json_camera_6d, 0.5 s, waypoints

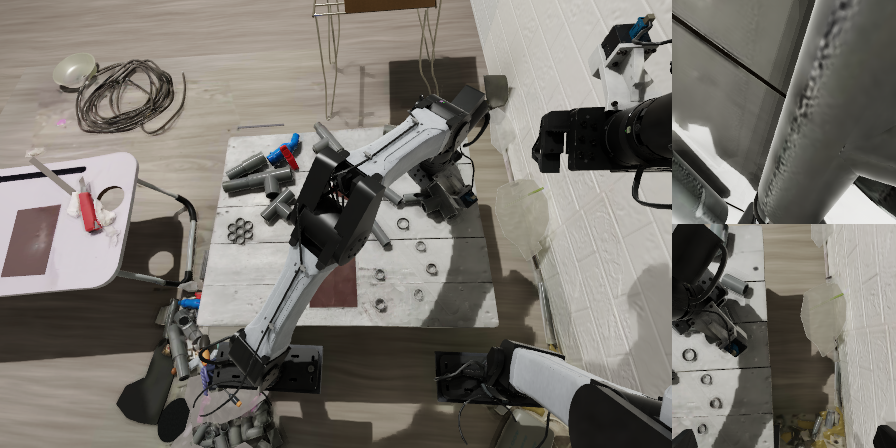R 310 -94 436, 11 -6 99, 99 1 -11, 95. L 206 -110 769, 14 19 97, -79 62 -1, 25. Camera 700, -11 -40 -91
{"right": {"position": [0.310, -0.094, 0.436], "rotation": [0.003, -0.998, -0.063, 0.993, 0.010, -0.114], "gripper": 0.095}, "left": {"position": [0.206, -0.110, 0.769], "rotation": [0.603, 0.763, -0.233, -0.785, 0.619, -0.006], "gripper": 0.025}}

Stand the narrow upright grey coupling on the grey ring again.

{"right": {"position": [0.310, -0.094, 0.436], "rotation": [0.003, -0.998, -0.063, 0.994, 0.010, -0.113], "gripper": 0.095}, "left": {"position": [0.196, -0.121, 0.733], "rotation": [0.619, 0.748, -0.239, -0.770, 0.638, 0.003], "gripper": 0.022}}
